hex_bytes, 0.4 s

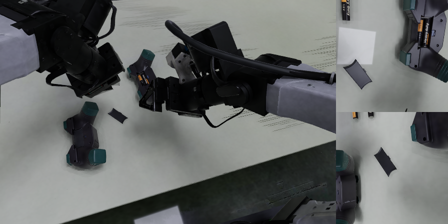R 43 445 278, -57 79 22, 82 52 25, 83. L -63 430 315, 31 88 35, 80 -44 41, 12. Camera 562, 12 86 50, 99 -14 0

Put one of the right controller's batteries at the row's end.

9A9A0C77880D7DB7D815C85594F9247F77FF7D8E12
